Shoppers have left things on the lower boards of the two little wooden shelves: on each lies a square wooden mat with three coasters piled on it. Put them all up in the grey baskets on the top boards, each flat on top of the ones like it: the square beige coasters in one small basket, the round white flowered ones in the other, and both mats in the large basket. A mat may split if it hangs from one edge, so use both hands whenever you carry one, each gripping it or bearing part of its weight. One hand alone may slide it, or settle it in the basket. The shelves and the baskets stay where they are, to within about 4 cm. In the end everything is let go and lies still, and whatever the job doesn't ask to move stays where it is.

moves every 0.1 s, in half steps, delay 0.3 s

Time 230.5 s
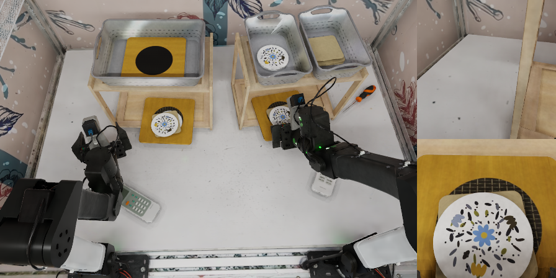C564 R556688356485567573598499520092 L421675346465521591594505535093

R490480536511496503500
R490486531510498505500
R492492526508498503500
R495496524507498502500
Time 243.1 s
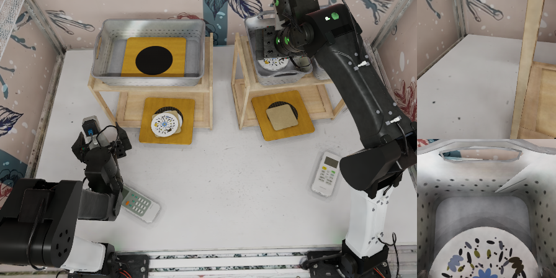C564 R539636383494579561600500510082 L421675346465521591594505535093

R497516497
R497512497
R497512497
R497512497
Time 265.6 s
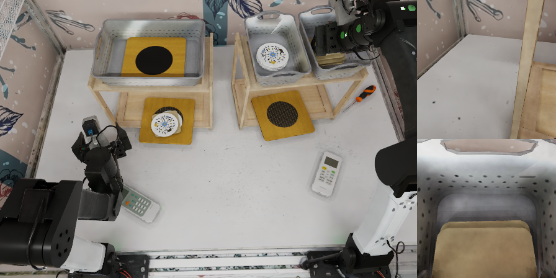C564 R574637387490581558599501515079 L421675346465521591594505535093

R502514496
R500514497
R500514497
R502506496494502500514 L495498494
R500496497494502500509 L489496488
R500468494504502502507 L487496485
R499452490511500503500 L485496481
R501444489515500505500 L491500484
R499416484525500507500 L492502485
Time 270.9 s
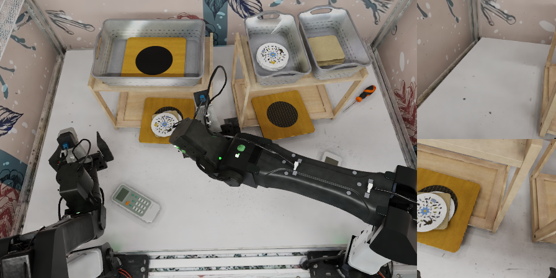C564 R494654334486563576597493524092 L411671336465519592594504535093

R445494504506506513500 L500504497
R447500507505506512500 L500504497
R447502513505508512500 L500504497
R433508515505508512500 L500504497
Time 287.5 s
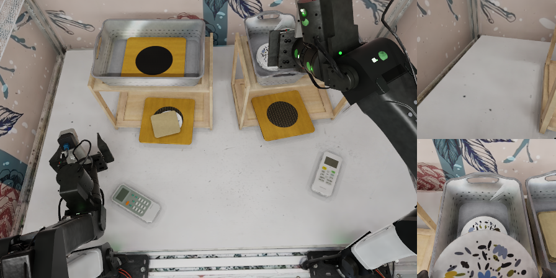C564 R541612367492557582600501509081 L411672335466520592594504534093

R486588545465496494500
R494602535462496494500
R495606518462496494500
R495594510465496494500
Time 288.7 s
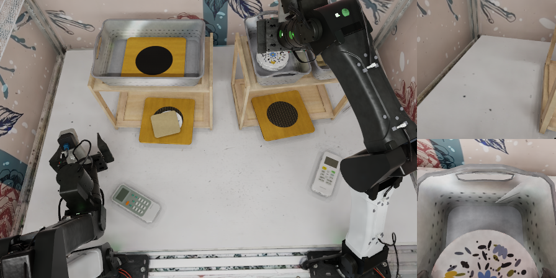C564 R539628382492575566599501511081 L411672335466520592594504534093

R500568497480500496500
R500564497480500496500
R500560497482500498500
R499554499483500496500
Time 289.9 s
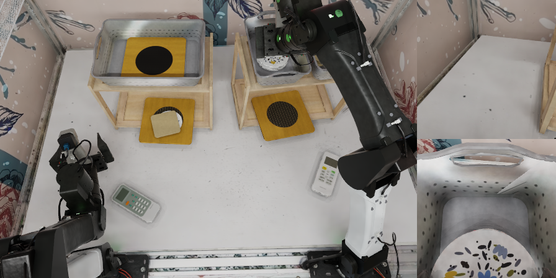C564 R539633382493578562599500511081 L411672335466520592594504534093

R499542499487502498500
R499542499487500498500
R499542499487500498500
R499540499487500498500
R500538497487502498500
R500538497487502498500
R500534500490502498500
R500530500492500500500
R500528500492500500500
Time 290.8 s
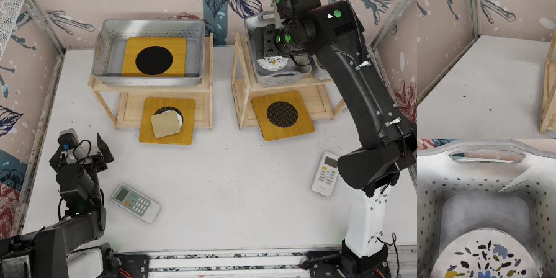C564 R539634382493579561599500511081 L411672335466520592594504534093

R500528500492500500500
R500528500492500500500
R500528500492500500500
R500528500492500500500
R499512499493500498514
R499496499493500498507
R499460496508502500500
R504434486520502501500
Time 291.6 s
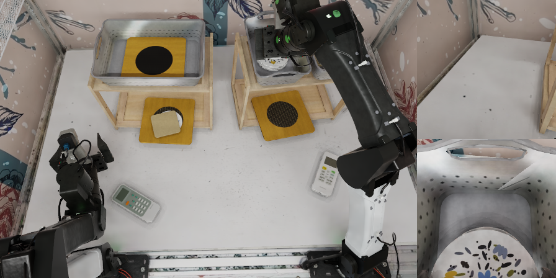C564 R539635382493580560599500511083 L411672335466520592594504534093

R502426463527502500500
R498390456544502504500
R482390438545500505500
R472406431542502508500
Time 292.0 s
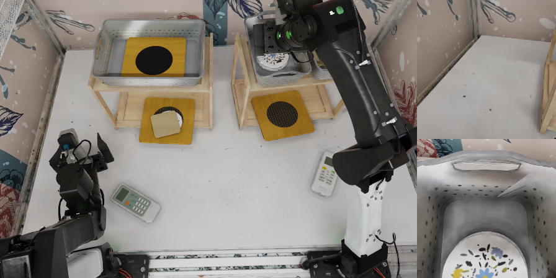C564 R539631382493578562599500511089 L411672335466520592594504534093

R471438429532504506500
R481468452522506504500
R483476454520508504500
R483476445520510504500
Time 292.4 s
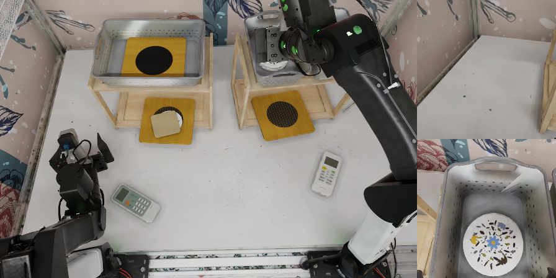C564 R536620370491568573599499513089 L411672335466520592594504534093

R481472425521508505500
R485466438519508507500
R489468443519510507504
R483478442519512507500
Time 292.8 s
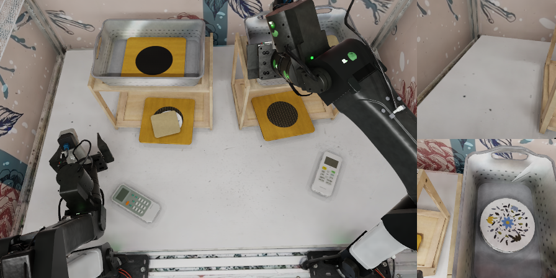C564 R531620360490564576599498514089 L411672335466520592594504534093

R477494432517510504500
R480492445514508504500
R478500461512510505500
R470512470511510503500
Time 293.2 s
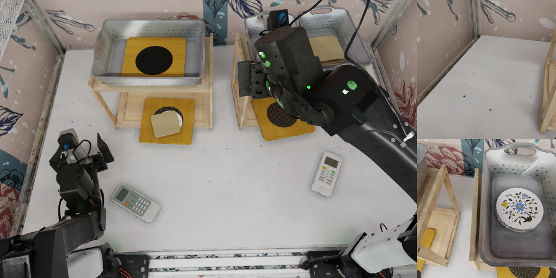C564 R526617349489558580599498515092 L411672335466520592594504534093

R459530467510510502500
R465526473508506503500
R461536487504508502500
R456550499503508500500
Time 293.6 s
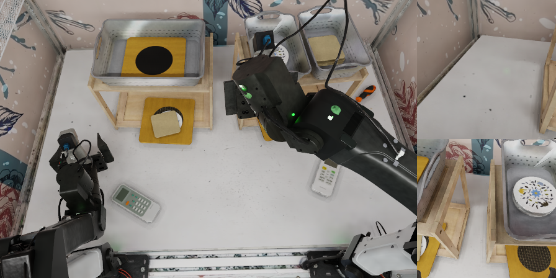C564 R519619341488556582599499516092 L411672335466520592594504534093

R443564503501506499500
R452558500
R450558499499504499500
R450556499
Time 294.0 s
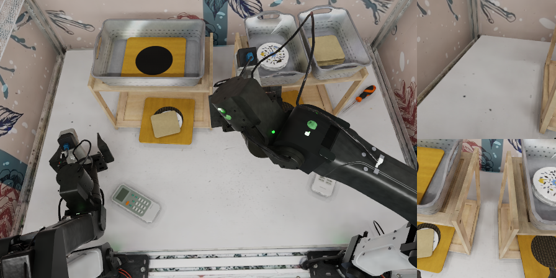C564 R513623338487555583599500516092 L411672335466520592594504534093

R439562498500504500500
R450550499
R450548499503504500500
R449544500501504501500
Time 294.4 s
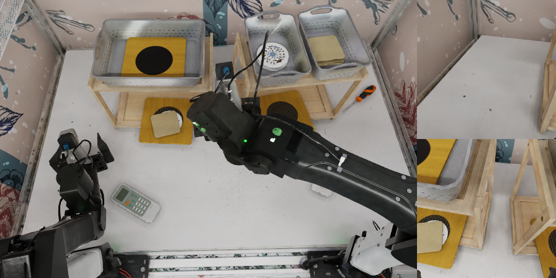C564 R503633337486557581598499517092 L411672335466520592594504534093

R436552498501502501500
R448542499
R448542499501502501500
R445542499
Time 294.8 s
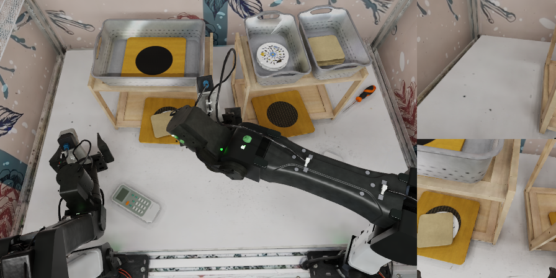C564 R494643336486559579598499519092 L411672335466520592594504534093

R434548498503502503500
R448546496
R450550499500502500500
R450550505501502501500
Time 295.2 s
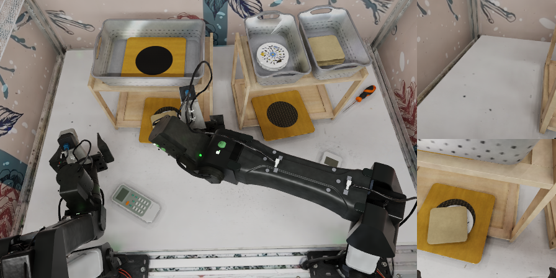C564 R485650335485561578598499520092 L411672335466520592594504534093

R439556507501502501500
R450550502
R458558511500500500500
R468558521
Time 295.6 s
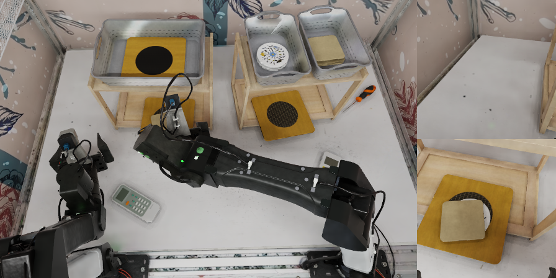C564 R477659336484562577598499521092 L411672335466520592594504534093

R467560529
R470554524
R479548527
R486536529
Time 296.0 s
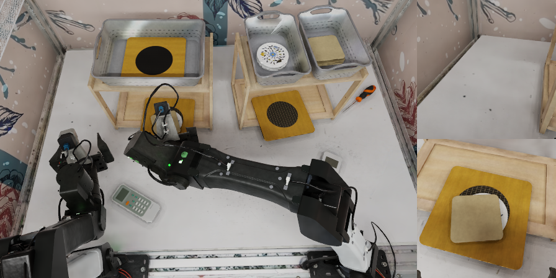C564 R471667337484562576598499521092 L411672335466520592594504534093

R487530528
R490530525
R491530519
R491528517
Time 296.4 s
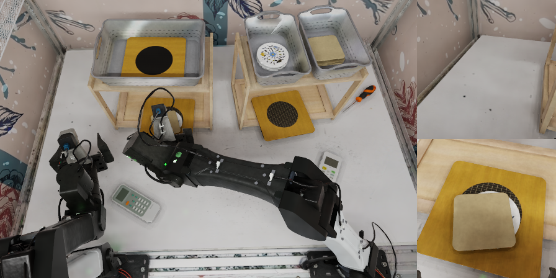C564 R468674340484562577598500521092 L411672335466520592594504534093

R491526514
R494524514
R494526514
R495524512
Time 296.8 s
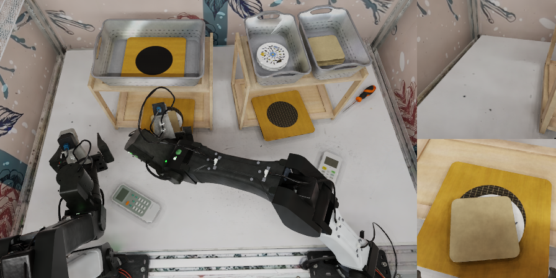C564 R467677343484562577598500521092 L411672335466520592594504534093

R494520508
R497516506
R496514504
R497512503
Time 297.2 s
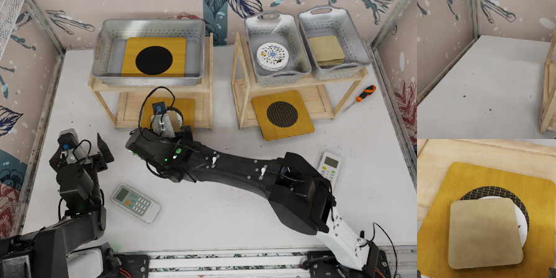C564 R467679345483562577598500521092 L411672335466520592594504534093

R497514503
R497514503
R497514503
R497514503
R497514503
R499512501
R501508501
hold
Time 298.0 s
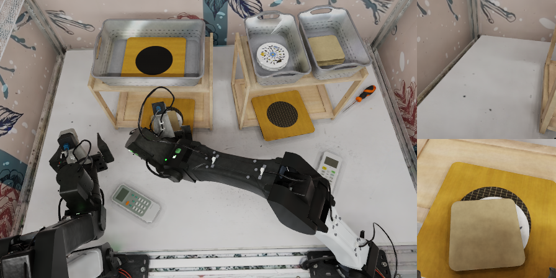C564 R466680345483562577598500521092 L411672335466520592594504534093

hold
hold
R498508521499496499500
R495514537499494499500
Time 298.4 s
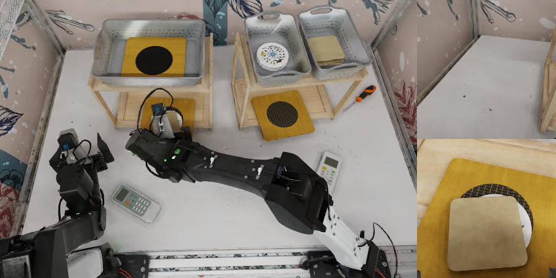C564 R466681345483562577598499522092 L411672335466520592594504534093

R492518542500492500500
R494522538499494499500
R489520526500492500500
R485514519500492500500
R488510514500494500500
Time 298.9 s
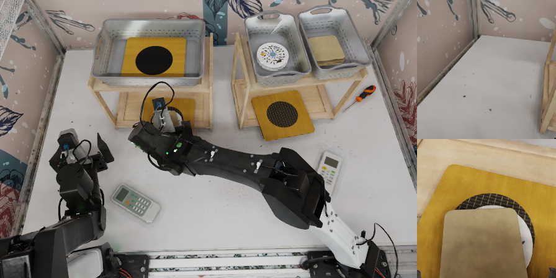C564 R466683351483562576597499523092 L411672335466520592594504534093

R487508512500494503500
R490504507
R493508507
R495514507
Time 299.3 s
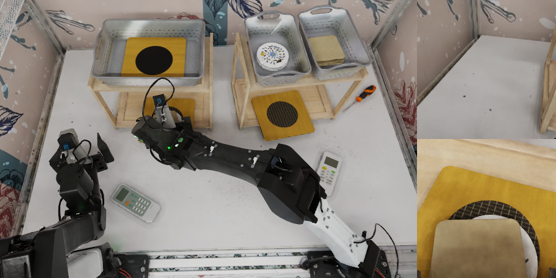C564 R466686355481563576597498525092 L411672335466520592594504534093

R497520506
R497518503
R497512500
R497506500
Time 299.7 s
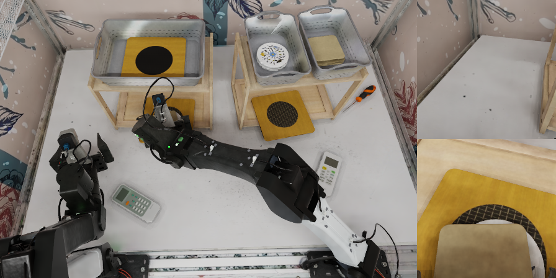C564 R465687356480562575596500527092 L411672335466520592594504534093

R497504500
R499506499
R499506499
R499504499
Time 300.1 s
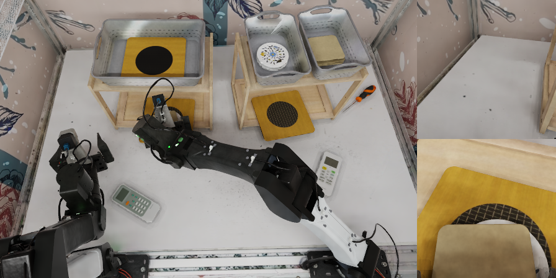C564 R464688356479562575596500527092 L411672335466520592594504534093

R499504499
R499504499
R499504499
R499504499
R499504499
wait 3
R499502499500500500495
R499502499500500500495
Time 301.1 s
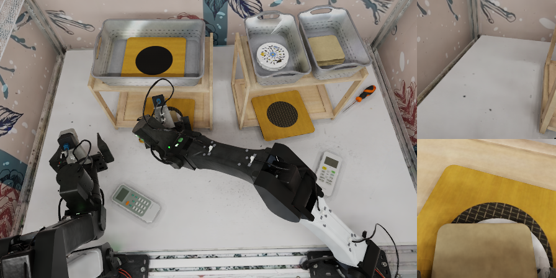C564 R464688356479562575596500527092 L411672335466520592594504534093

R500502500500500500494
R500502500499500499494
R501502499499500499494
R501502499499500499494
R501502499499500499494
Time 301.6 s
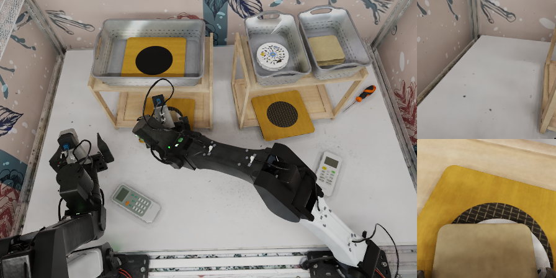C564 R464688356479562575596500527085 L411672335466520592594504534093

R501502499499500499494
R501502499499500499495
R503502497499500499495
R503488497499500499507
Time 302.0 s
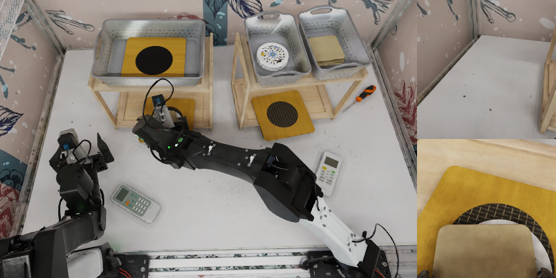C564 R464688356479562575596500527080 L411672335466520592594504534093

R503476497
R507470478
R513464461
R522456437
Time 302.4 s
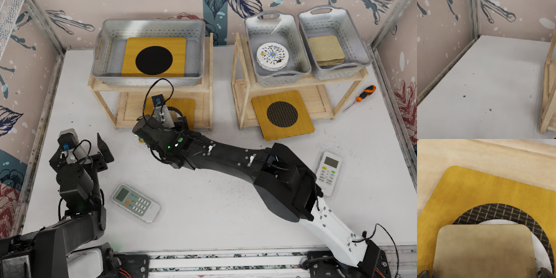C564 R464688356479562575596500527079 L411672335466520592594504534093

R530442417
R524440428
R533416429506504503500
R549396435507508505500
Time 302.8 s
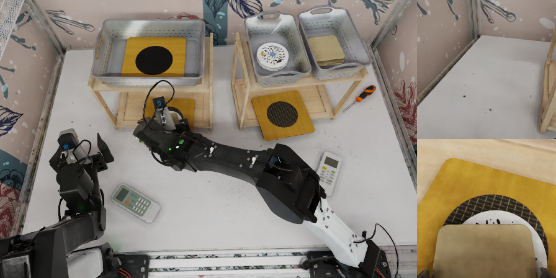C564 R466688352480564574596499528079 L411672335466520592594504534093

R586382449510512505500
R607370466511512506500
R614384486511512506500
R608400497510512505500
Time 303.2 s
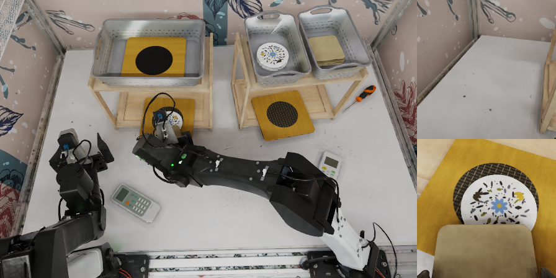C564 R469683340479566572595498530079 L411672335466520592594504534093

R603420507510512502500
R578446505507510499500
R579448501509508498500
R582442499509506498500
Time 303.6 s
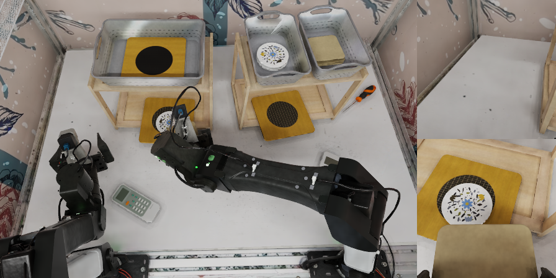C564 R482668336478563574596501528079 L411672335466520592594504534093

R598434498509506498500
R578434503508506500500
R576436501508506500500
R580446496506504497500
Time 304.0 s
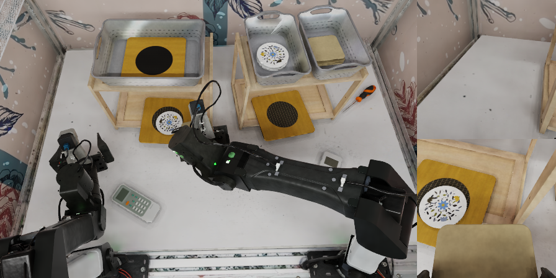C564 R492664336480563575597500525079 L411672335466520592594504534093

R595450492504504496500
R578454494
R577450493
R577454490501502499500
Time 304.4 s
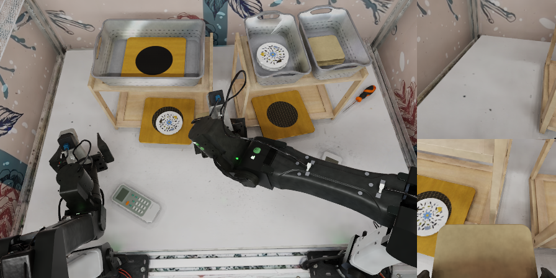C564 R502655338481560578597500523079 L411672335466520592594504534093

R590456486
R573464488
R571464487501500499500
R576468485500500497500
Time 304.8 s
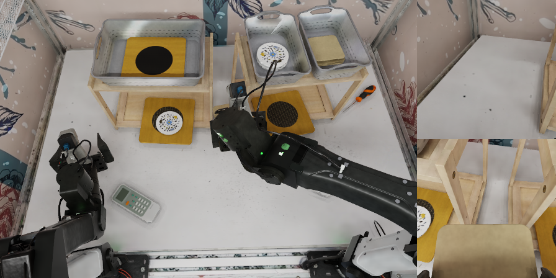C564 R513648339483558580598501521079 L411672335466520592594504534093

R587464486
R571466487
R570464485503500497500
R572468484
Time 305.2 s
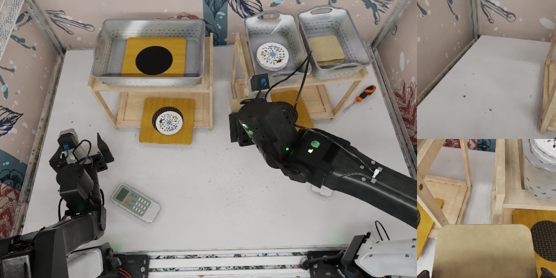C564 R523642339484557580598501519079 L411672335466520592594504534093

R583466484
R567472485500500497500
R564470488
R567470491499498499500
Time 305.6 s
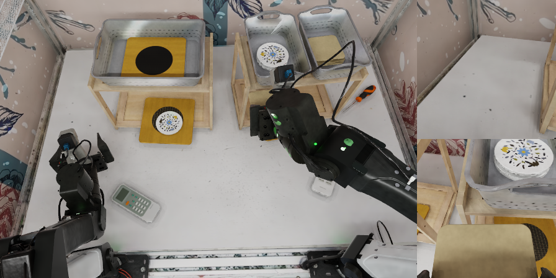C564 R534636340486556582599501517079 L411672335466520592594504534093

R577462495
R560458492
R553450496504494502500
R554450503504494502500
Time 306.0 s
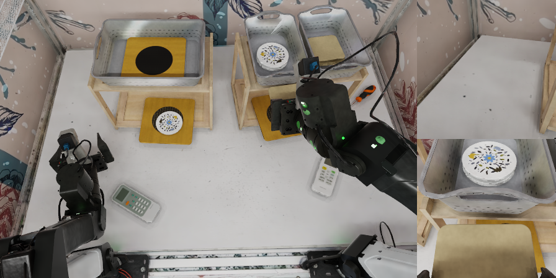C564 R545632341488557581599500515079 L411672335466520592594504534093

R567448512504494502500
R551454505506494503500
R542456508506490503500
R542458513504488502500
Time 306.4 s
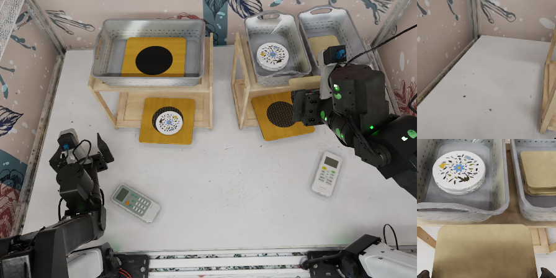C564 R556628344490557581599500512079 L411672335466520592594504534093

R553452523504490502500
R540462520504492502500
R523476514500490500500
R517482509500490500500
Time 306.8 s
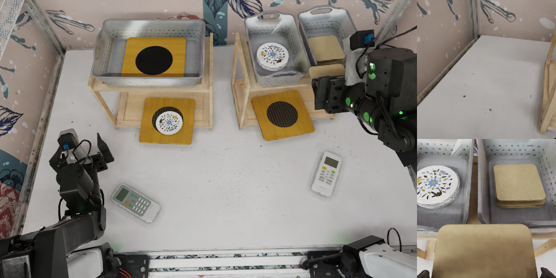C564 R566622348490556582599500512079 L411672335466520592594504534093

R518478511501490501500
R521476508503492500500
R515476505503492500500
R507480502503492500500
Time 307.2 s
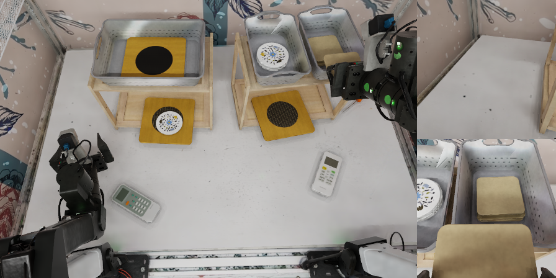C564 R572619353490557582599500512079 L411672335466520592594504534093

R506482500504494502500
R506482500
R508482500
R508478503
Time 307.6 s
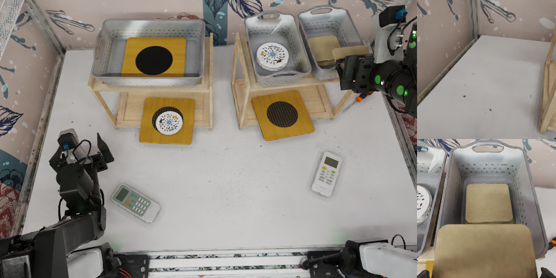C564 R576617355489556582599500513079 L411672335466520592594504534093

R504482499
R499484496
R495486491
R495486491
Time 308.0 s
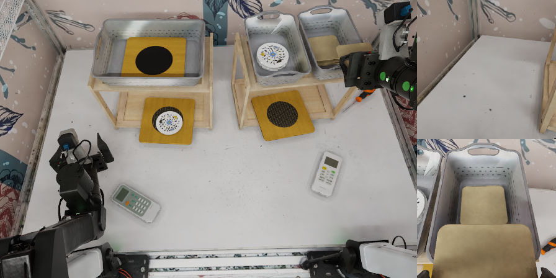C564 R579616357489556582599500513079 L411672335466520592594504534093

R496486493
R496486493
R496486493
R496486493
R496486493
R498486491
R499488493
R499488493
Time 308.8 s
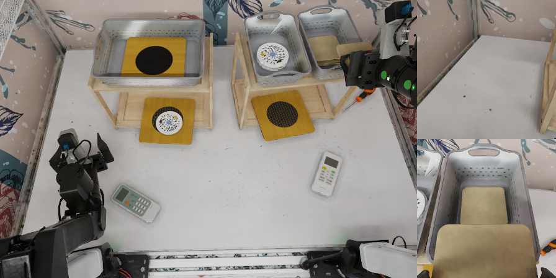C564 R578616357488556582599500514079 L411672335466520592594504534093

R500488494
R502490493
R500490494
R502490493
